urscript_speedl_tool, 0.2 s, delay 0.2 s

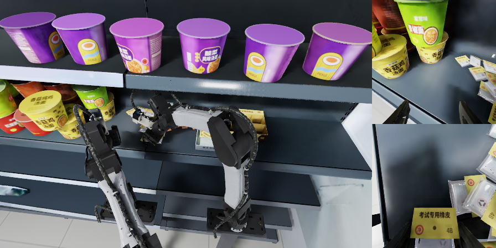R -162 639 567, -57 79 22, 36 0 93, 60. L -307 534 508, -32 32 89, 94 1 33, 64. Camera 657, 0 70 71, 100 0 0

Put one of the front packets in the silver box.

speedl(in_tool([0.003, -0.003, -0.024, 0.02, 0.04, 0.01]), a=5) # right
rq_move(255) # right
speedl(in_tool([0.000, -0.003, 0.001, 0.00, 0.00, 0.00]), a=5) # left
rq_move(81) # left
